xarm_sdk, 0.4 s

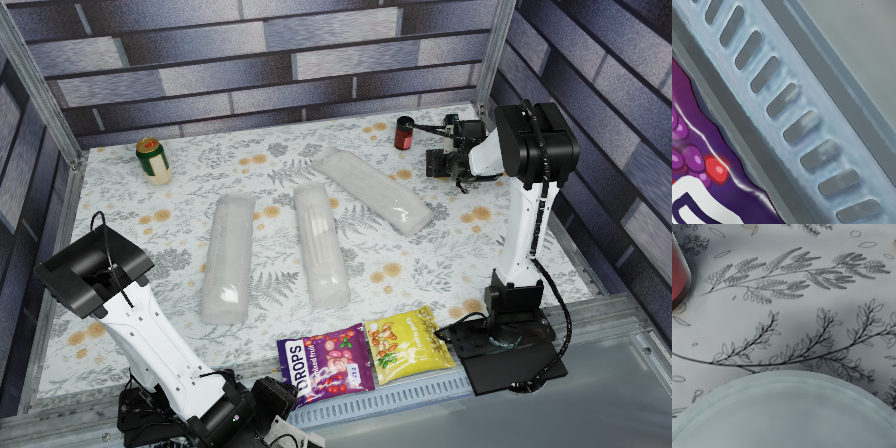R 471 -359 41, 78 -9 -61, -11 -99 0, 74. L -51 122 33, 44 -50 -75, -49 57 -66, 50. Camera -355 103 851, 63 -14 -76, -21 -98 0
right.set_servo_cartesian([470.5, -359.4, 41.1, -179.9, -52.2, -6.5])
right.set_gripper_position(666)
left.set_servo_cartesian([-51.5, 121.8, 32.9, -138.4, 0.4, -139.1])
left.set_gripper_position(455)

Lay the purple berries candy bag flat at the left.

right.set_servo_cartesian([470.6, -359.3, 65.0, -179.9, -51.9, -6.6])
right.set_gripper_position(546)
left.set_servo_cartesian([-51.2, 122.0, 33.1, -138.5, 0.5, -139.1])
left.set_gripper_position(448)
